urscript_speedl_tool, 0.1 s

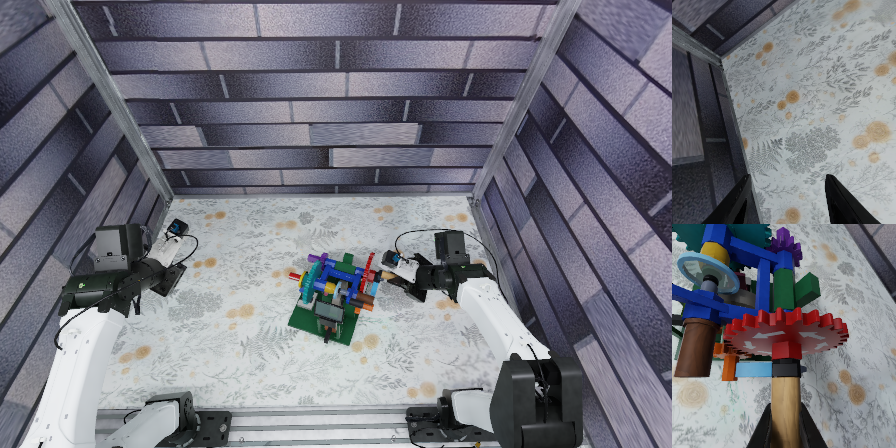R 150 736 420, -62 69 38, 33 -22 92, 18. L -377 631 394, -8 74 67, 86 39 -34, 56. Camera 903, 0 78 63, 100 0 0

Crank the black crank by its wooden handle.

speedl(in_tool([-0.027, -0.050, 0.032, -0.04, 0.00, -0.08]), a=5) # right
rq_move(254) # right
speedl(in_tool([0.000, 0.000, 0.000, 0.00, 0.00, 0.00]), a=5) # left
rq_move(106) # left
